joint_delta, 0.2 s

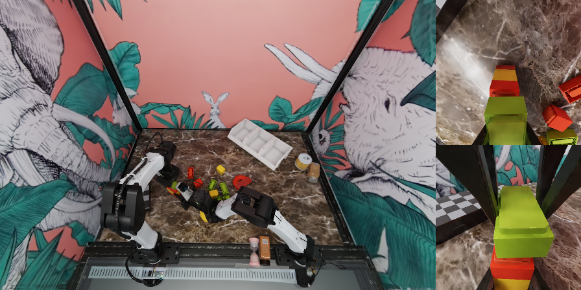R joints 66 140 74 55 6 0, 265 249 51, 49 85 -20, 87 -50 0, 31. L joints -6 92 68 -64 0 -67, 283 272 106, 2 0 -100, 87 -49 2, 31. Camera -113 53 894, 63 0 -77, 1 -100 1

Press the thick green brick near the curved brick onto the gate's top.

R500500500500500500469 L505504497498506534469
